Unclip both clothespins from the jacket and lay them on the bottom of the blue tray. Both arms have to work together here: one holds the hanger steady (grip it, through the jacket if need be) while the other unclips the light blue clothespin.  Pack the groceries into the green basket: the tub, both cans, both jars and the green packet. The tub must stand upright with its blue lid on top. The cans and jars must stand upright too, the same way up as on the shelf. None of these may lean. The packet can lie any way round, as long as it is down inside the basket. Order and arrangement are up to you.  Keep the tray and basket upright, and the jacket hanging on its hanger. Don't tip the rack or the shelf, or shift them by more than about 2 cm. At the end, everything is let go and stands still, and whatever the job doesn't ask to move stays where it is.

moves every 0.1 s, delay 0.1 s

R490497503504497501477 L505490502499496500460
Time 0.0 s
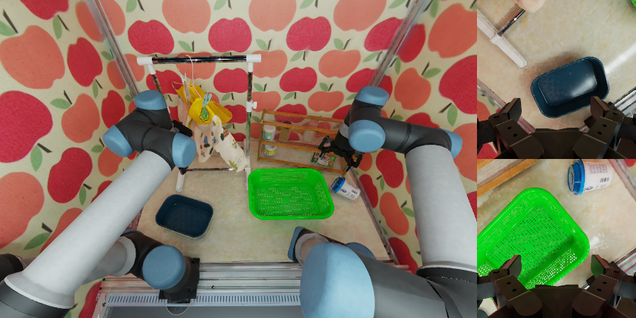C550 R589650368498600498576500435085 L437650365499600498577500436085

R479494505509495501477 L509480505498492499460
R458487510517489502477 L518460510497484499460
R440482514525484503490 L526443514495478498490
R421477518532479505489 L535426520496470498467
R407472520538475506500 L542415524497464499483
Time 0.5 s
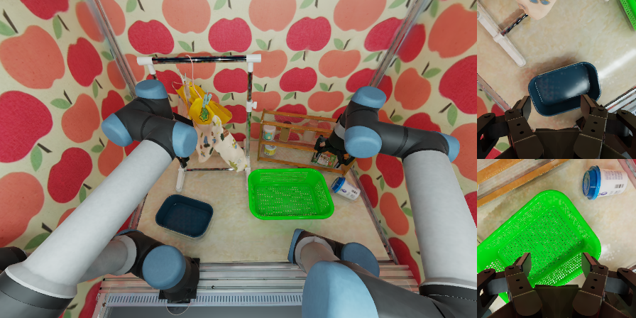C550 R581647370496599511580509441062 L440641367500600496584498445054

R398469521541473506500 L547413532504460502500
R393467522544472507500 L551415539510456506500
R390466521544471507500 L551424544518456511500
R388465521545471507500 L550433547524457515500
R387465520545471507500 L547443549529459519500
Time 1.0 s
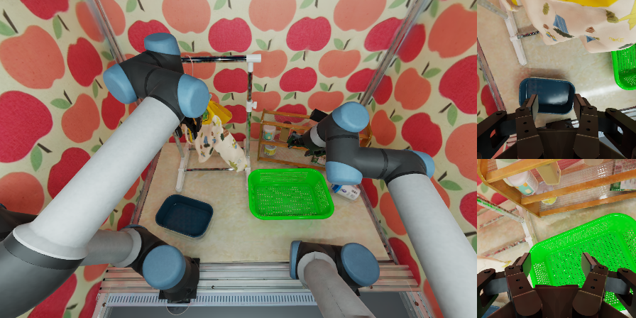C550 R552638378483586549591533475062 L454616377497600502599503484045

R387465519545471507500 L545450550532461521500
R387466518545471507500 L543456550534463523500
R387466518545471507500 L542460550535464524500
R391468516543472507500 L540463548534466524500
R396470515541473506500 L539465547533468524500
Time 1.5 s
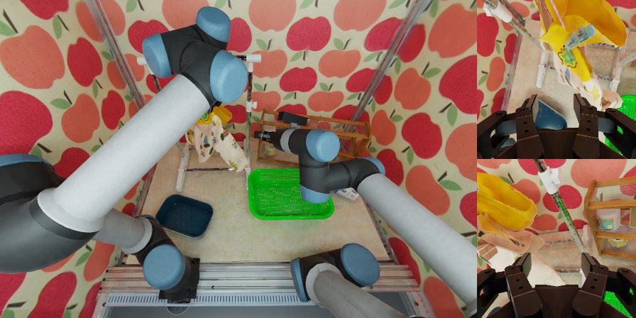C550 R518626386459553574589540521062 L467601392469592526593523529045

R408474512537476505500 L535469541530472522500
R418478511533478505500 L531473537527475520500
R435482508526483504500 L525478529521481516500
R449486507521486503500 L520483523517485512500
R466492504513491502500 L514489516511490508500
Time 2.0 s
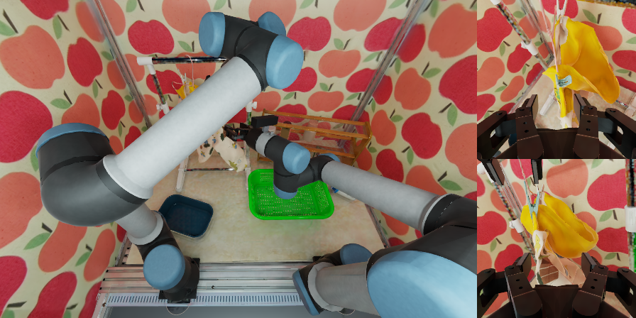C550 R492618390438522575578530555062 L476592405441572537573528562045

R479496502508494501500 L509494510507494505500
R488499501504497500500 L505497505503497503500
R494500500 L503499503
R497501500 L502500501
R498501500
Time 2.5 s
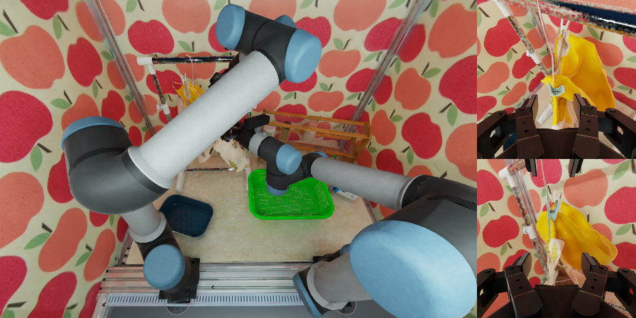C550 R485616391433514573574526562062 L479590408435566538568527569045

hold
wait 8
R493502508
R486503516
R479504524
R474505529
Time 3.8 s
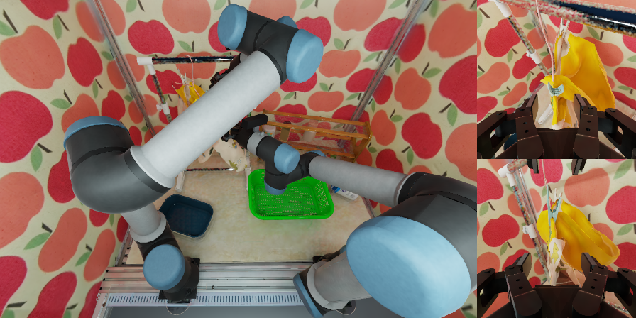C550 R483616392433514573574526563062 L479590408435566538567527569045

R474505529 L493506503
R475505527 L487512507
R477504524 L481518510
R479504523 L476522512
R481503521 L476522512
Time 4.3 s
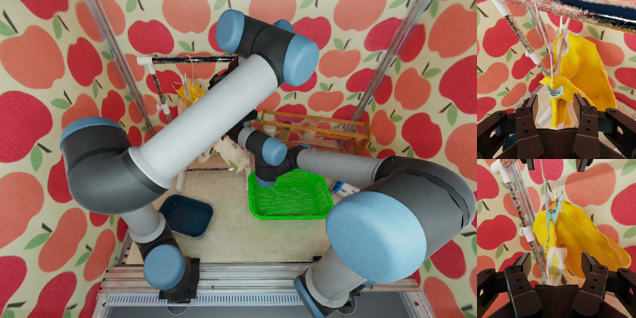C550 R476618401433514573574525563062 L477593409435566538568527569045

R482503520 L477520511
R487502515 L479518509
R491501510 L481516509
R495501505500500500460 L482515508
R497500503500500500460 L483514508
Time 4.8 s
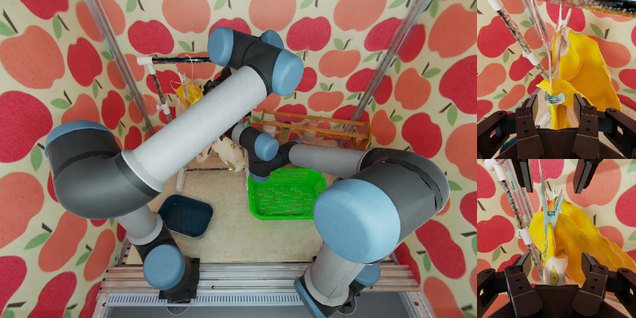C550 R471619406433514573574525563062 L472599413435566538568527569045

R499500501500500500460 L487510505
L490507503
R501500499500500500460 L493504501
R501500499500500500464 L495502500
R501500499500500500477 L496501500500500500460
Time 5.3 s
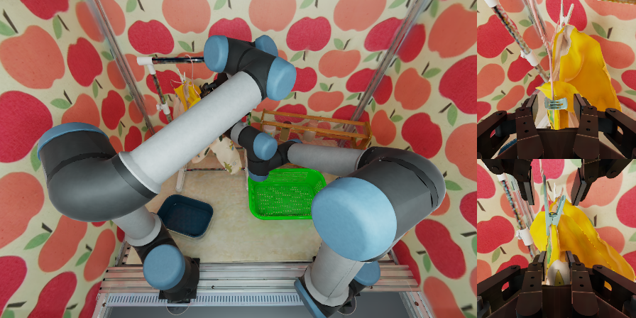C550 R470619407433514573574525563023 L469601414435566538568527569045

R501501499500500500478 L497500500500500500460
R501501499500500500479 L497500500500500500460
R501501499500500500479 L498500500
R501501499500500500479 L498500499500500500463
L498499499500500500478
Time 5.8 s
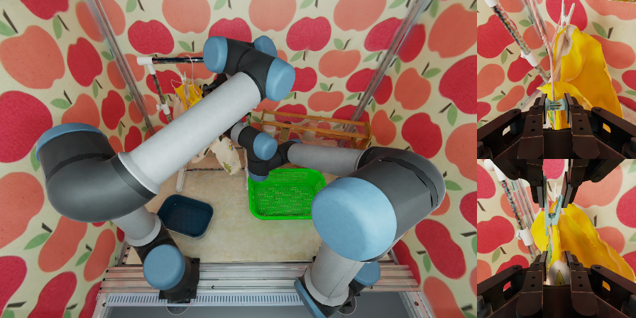C550 R470619407433514573574525563021 L468602414435566538568527568016

L498499499500500500490
L499499499500500500490
L499500499500500500490
L499500500
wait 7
L503494498
L507488497
L511483495
L514480494
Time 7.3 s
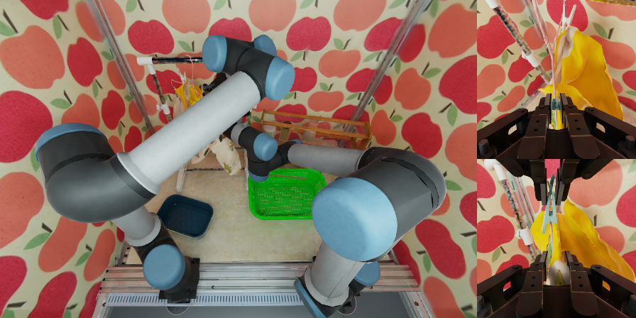C550 R470619406433514573574525563021 L468601414435566538568527568011

L520479490
L525480486
L508478478499502498490
L490476471498504496490
L459476469497506493490
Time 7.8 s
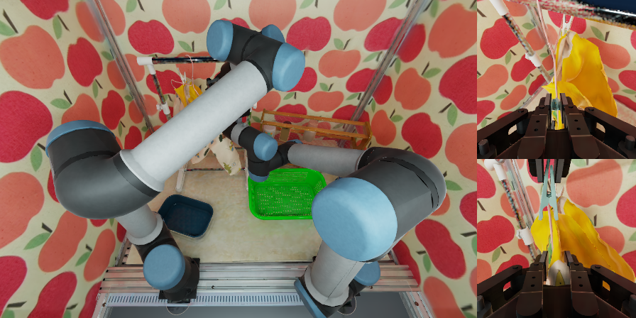C550 R470619406433514573574525563021 L472595411435566538568527568011

L433476468495509491490
R500499500500500500514 L418494465490512489490
L411512462486514487490
R500499500500500500509 L422542460480516487490
R500500500500500500509 L436565458476516487490
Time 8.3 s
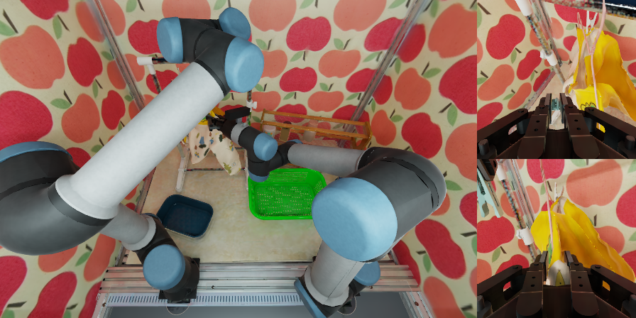C550 R470619406433514573574525563022 L453590401446575538576525559010

R500499500500500500513 L455584456473516487490
L470596455472516487490
R500499500500500501520 L482602452471515487490
R500498500500500501521 L490604450471514486490
R507497493500500501527 L497604447471513485490
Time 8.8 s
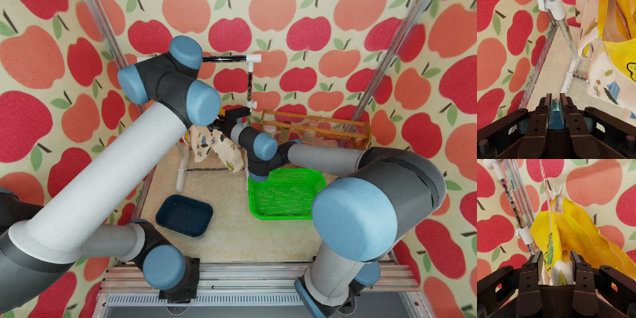C550 R470619406433515573574526563036 L439615387462589523588528538010

R513496486500500500526 L501603444471512485490
R523494474501500500515 L505602442471511484490
R531492465501500500512 L507601440471510484490
R535491460 L509600439471509483490
R537490458 L510600438471509483490
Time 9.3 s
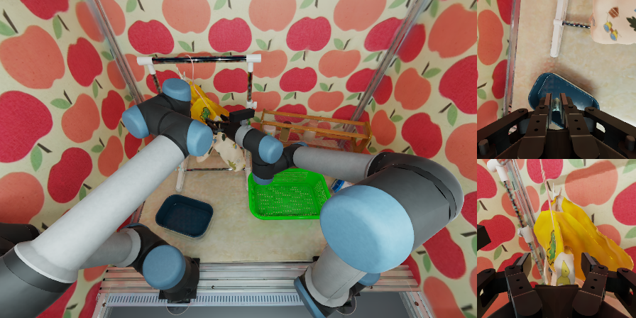C550 R475618402433515573574526562062 L439646371478597498596522519010

R533491463 L511599438472508482490
R528493468 L512599437472508482490
R519495477 L511598442474507484490
R512497485 L510597446476507485490
R506498491 L508592459481505489490
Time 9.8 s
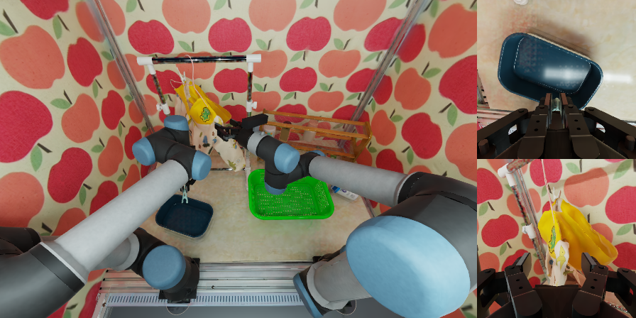C550 R484616392433514573574526562062 L442676353494596471599508506010

R503499495 L505589470486504492490
R501499497 L503578481491502495490
R501499498 L502568488495501497490
R501499498 L501556493497500499490
L501547496
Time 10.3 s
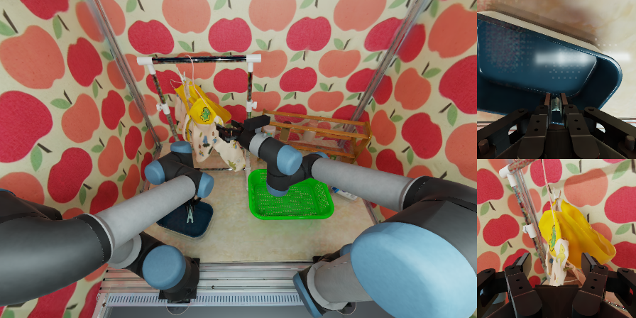C550 R485616390433514573574526562062 L444701344500591459600501501010

L501539498
L501534498
L501525499
L501516499
L501510499
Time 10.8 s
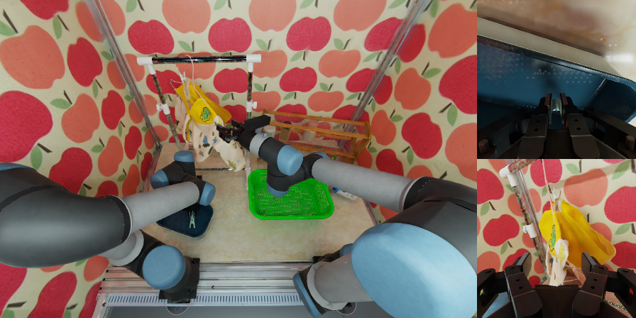C550 R486616390433514573574526562062 L444712344500591458600500501010

L501505499
L501503499
hold
hold
hold
R509505500498499498523 L501501499500500500520
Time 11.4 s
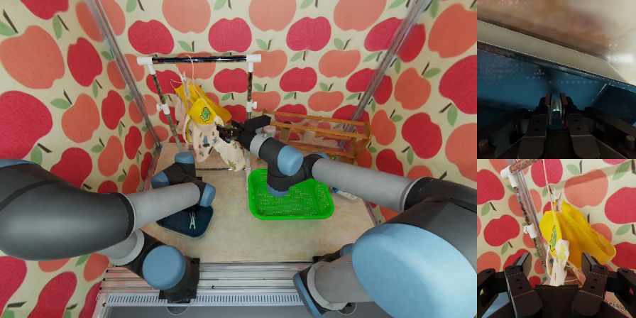C550 R486616390433514573574525563062 L444714344500591458600500501010

R518511500496498495523 L501500500500500500520
R537522499492497490523 L500500500500500500534
R553531497489496485523 L500500500500500500534
R571541496485494480511 L500500500500500500532
R583548494483493477500 L500500500500500500516
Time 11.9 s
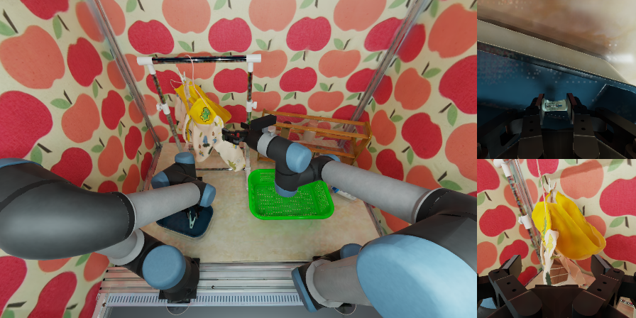C550 R493620390433523571574523563085 L444714343500591458600501501032

R591553493481492475500 L500489504500500500508
R595556492480492474500 L500479507
R597556491480492474500 L500462513
R598557490480492474500 L500448518
R599557489480491474500 L500432519
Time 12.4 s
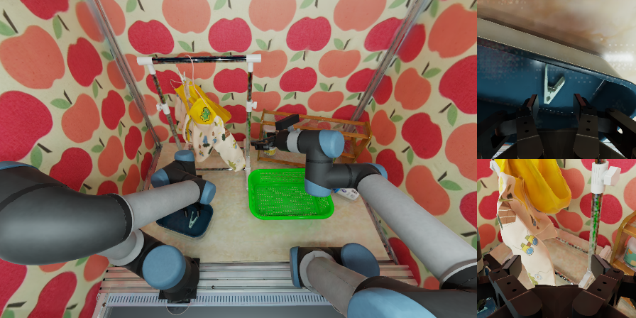C550 R521636389439553559575514565085 L444710344500590457600501501044

R599556489479491474500 L500420518502500499500
R600555489479491474500 L499409524507499498500
R600554489479491474500 L499401530512497497500
R600553490479491473500 L498396538517495496500
R601553490479491473500 L497394545522494495500
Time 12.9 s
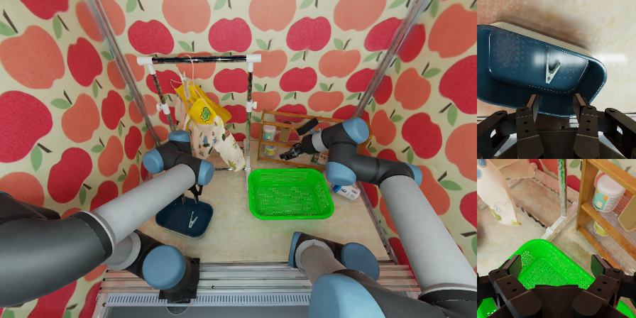C550 R551653387454579540572508569085 L444687351502592461600499502044

R601554491479491473500 L497393549524493494500
R602554491479491473500 L496392551526492494500
R603554492479491472500 L496392552527492494500
R603554492480491472500 L495391552527492494500
R603554493480491472500 L494391551527492495500
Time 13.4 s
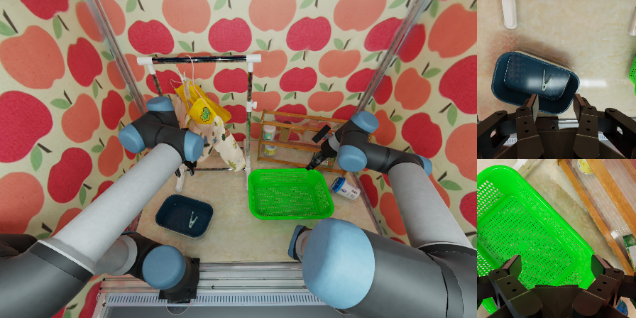C550 R581670384477596518567503574085 L444656366509598484599492509044

R603553493480491472500 L492390551527491496500
R599551494480492473500 L490390550527491497500
R596549494481492474500 L488389549527491498500
R585543495483493477500 L486389548526491499500
R575538496485494480500 L484389547526490500500
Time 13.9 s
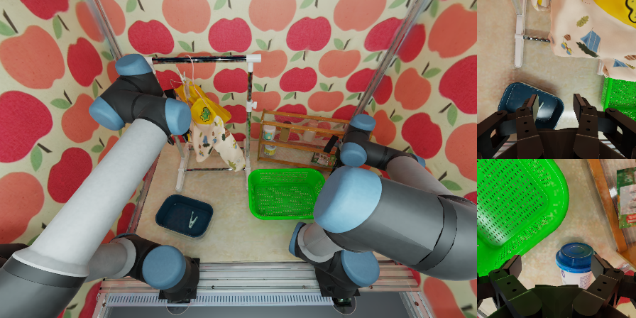C550 R611686382504600497561500579085 L442625381513598512598485514044

R560530497488495484500 L481389546525490502500
R548523498491497487500 L479389545525489503500
R532515499494498492500 L479391549524488505500
R520509500496499495500 L479394553523488507500
R511505500498499497500 L481400562522487509500
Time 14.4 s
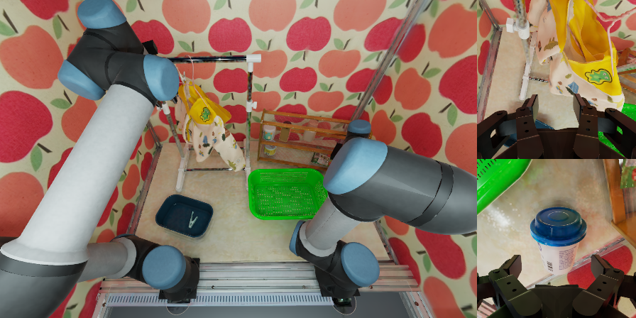C550 R628695381521597486557500582085 L437593396508592538596483520044

R506502501 L484405569522486512500
R504501501 L489417580520485514500
R502501501 L493426589519484516500
L499444598514484516500
L504460604510484516500
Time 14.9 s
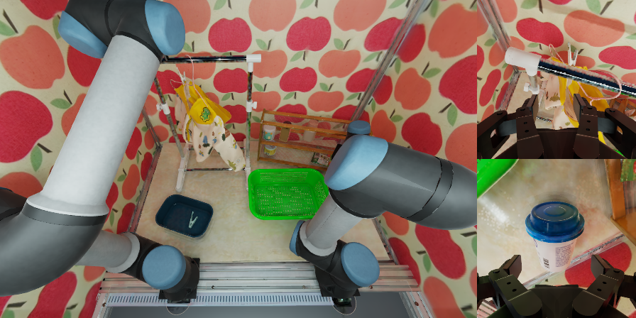C550 R630696381523596485556500583085 L432567418490582556594490531044

L511493600500486511500
L518522594491488506500
L520549578483491499500
L521567564477493494500
L514572544474495491500
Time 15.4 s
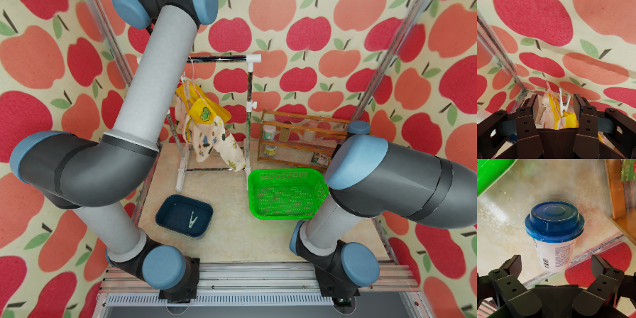C550 R630696381523596485556500583085 L436566447475581552590500544044

L507571528473496489500
L501560515476498490500
L497549507480499491500
L496532502487499494500
L496519500492499496500
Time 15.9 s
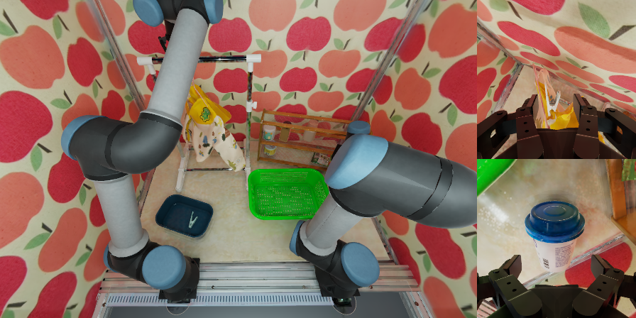C550 R630696381523596484556500583085 L439586456482594529589503546044

L497509500496500498500
L498503500
hold
hold
L498499499
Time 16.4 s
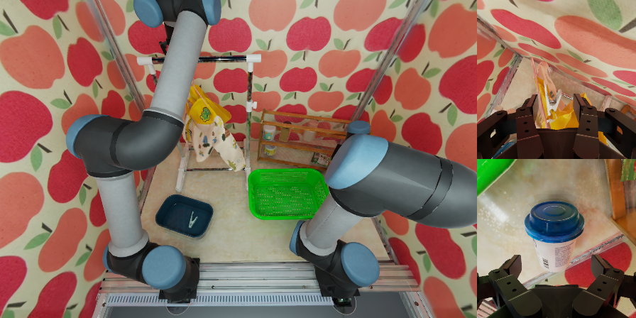C550 R630696381523596485556500583085 L438590456484596524589503546044

L498499499
L498499499
L499499499
hold
hold
L499498499
L499498500
L499498500
L499498500
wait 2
R501509498 L498507500
R503517496 L496515501
R505529494 L496521502
R507538492 L495524503
R508542491 L496524504
R508544491 L496524504
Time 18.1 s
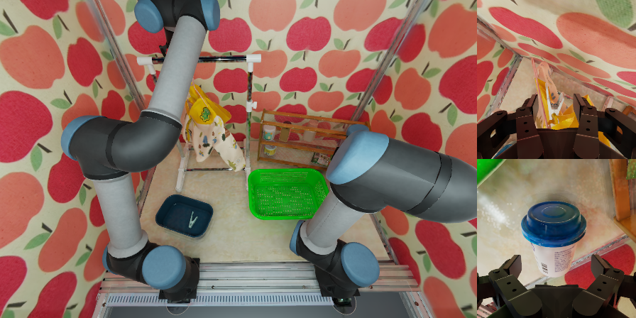C550 R631701381523596485556499583085 L437594456484596524589503546044

R507540492 L496523504
R507536492 L496522504
R506531493 L497517503
R505528493 L498511502
R504521495 L499507501500500500492
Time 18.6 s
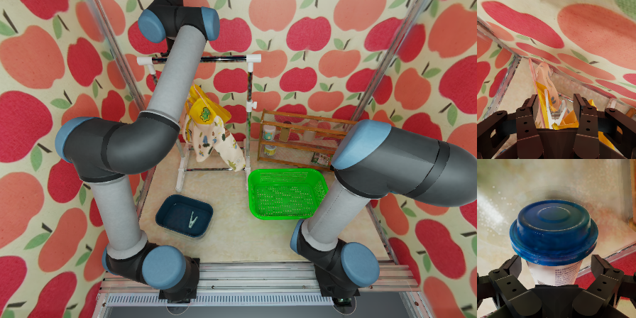C550 R634712379523596485556499583085 L436600458484596524589503546044

R502515496 L500503500500500500492
R501510496 L500502499500500500492
R500506497
R500504497 L500501499500500500495
R500504497
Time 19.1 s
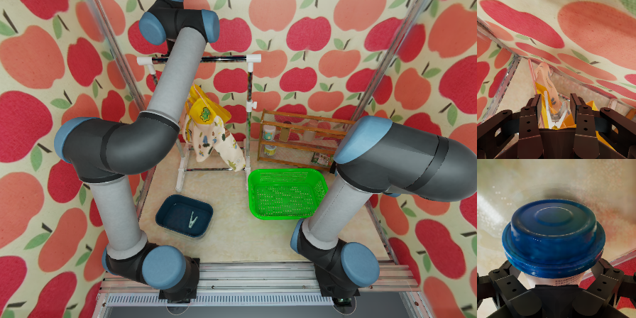C550 R634715378523596485556499583085 L436601458484596524589503546036

R500503497
R500503497
R500503497
R500503498
R500503498
R500503498
R499503498 L501500500500500500495
R499502498 L501500500500500500495
R499502498 L501500500500500500495
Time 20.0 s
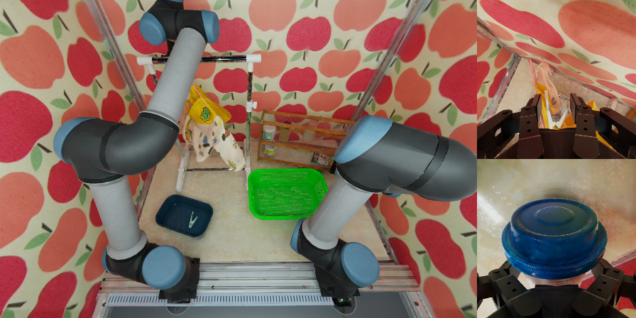C550 R634716378523596485556499583085 L436602458484596524589503546036

hold
hold
hold
hold
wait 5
R501500500500500500460
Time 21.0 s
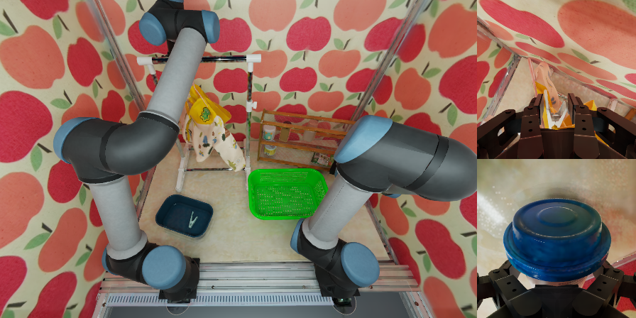C550 R634716378523596485556500583085 L436602458484596524589503546031

R501500500500500500460
R501500501500500500460
R500500501
R500499501500500500460
R500499501500500500460
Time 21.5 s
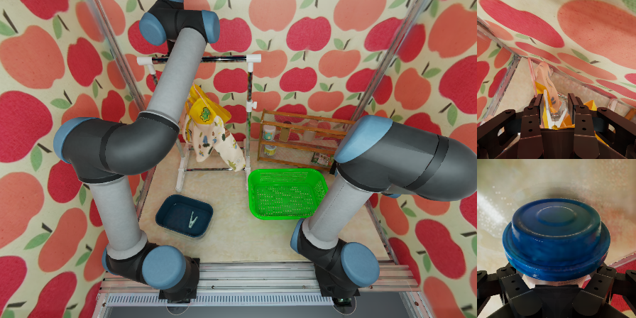C550 R634716378523596485556500583074 L436602458484596524589503546031

R500499501500500500460
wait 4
L499500500500500500491
L499500500500500500491
L499500500500500500491
hold
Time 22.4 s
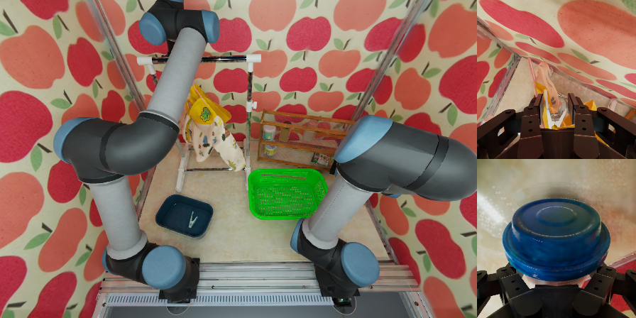C550 R634716378523596485556500583074 L436602458484596524589503546029

L500500500500500500495
hold
hold
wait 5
L500500500500500500493
L500500500500500500493
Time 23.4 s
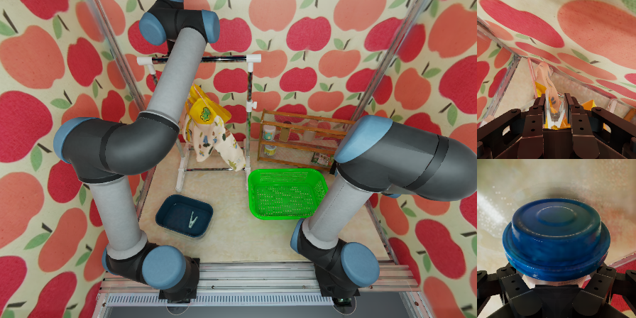C550 R634716378523596485556500583074 L436602458484596524589503546022

L500500500500500500493
hold
hold
hold
hold
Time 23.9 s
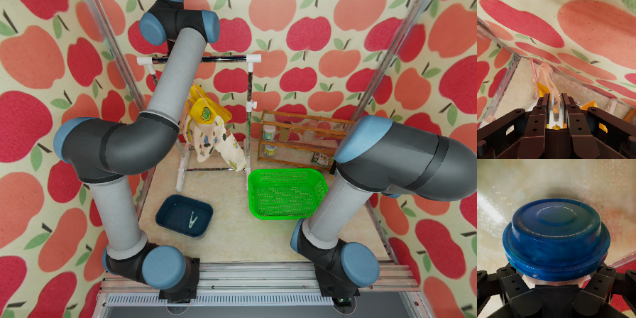C550 R634716378523596485556500583074 L436602458484596524589503546015

hold
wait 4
L500500500500500500485
L500500500500500500485
L500500500500500500485
hold
